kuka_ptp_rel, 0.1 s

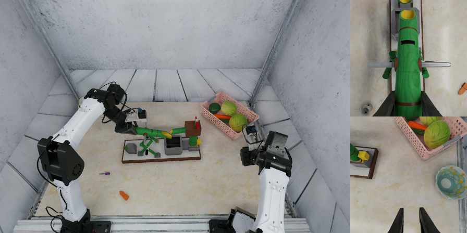R joints -26 56 52 -50 -22 -28, 258 -362 198, 65 8 -75, 14 -99 2, 21. L joints -16 113 113 -80 27 70, 368 117 208, 2 -48 -87, -100 -2 -1, 34. Camera -127 -64 881, 65 0 -76, -1 -100 0

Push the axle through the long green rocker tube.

R: PTP_REL {A1 0.08, A2 0.12, A3 0.05, A4 -0.05, A5 0.14, A6 0.12}
L: PTP_REL {A1 0.00, A2 0.03, A3 0.06, A4 -0.11, A5 -0.01, A6 0.21}
L: GRIP(0.0)
